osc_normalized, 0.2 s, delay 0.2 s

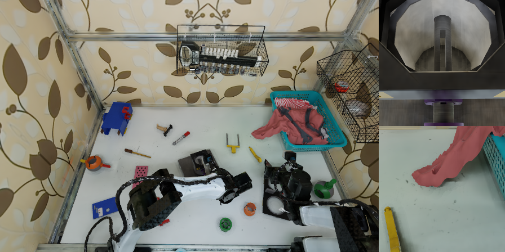R 337 -296 92, 95 0 -30, -1 -100 -1, 94. L 285 -3 65, 67 26 -69, 35 -94 -1, 9. Camera -120 54 893, 63 2 -78, 1 -100 -2

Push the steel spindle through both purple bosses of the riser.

[0.000, 0.000, 0.000, 0.000, 0.000, 0.000, -1.00, 0.007, 0.003, 0.000, -0.001, 0.005, 0.001, 1.00]
